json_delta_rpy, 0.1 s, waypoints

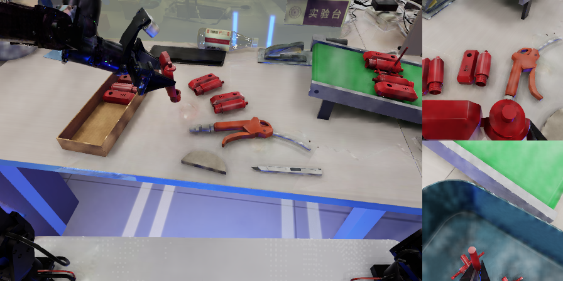R 228 -574 90, 66 26 -71, 39 -92 2, 4. L 365 100 162, 32 -78 -53, -92 -38 0, 68. Camera -143 -15 491, 69 3 -73, 2 -100 -2

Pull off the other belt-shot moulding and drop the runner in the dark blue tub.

{"right": {"position": {"x": -0.7, "y": 0.3, "z": 0.2}, "rotation": {"roll": 0.5, "pitch": 0.4, "yaw": -0.3}, "grip": 0.34}, "left": {"position": {"x": 0.2, "y": 0.5, "z": 0.1}, "rotation": {"roll": 0.2, "pitch": -0.5, "yaw": -0.4}, "grip": 0.32}}
